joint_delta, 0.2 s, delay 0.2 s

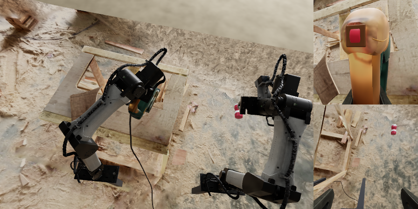R joints -12 77 99 -84 -6 -11, 274 -351 999, 47 1 -88, 1 -100 -1, 94. L joints -43 100 117 -85 -24 -16, 316 109 990, 53 6 -84, -30 -92 -26, 29. Camera -102 14 1655, 47 3 -88, 9 -100 1

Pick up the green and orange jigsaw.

L500508507504501497471
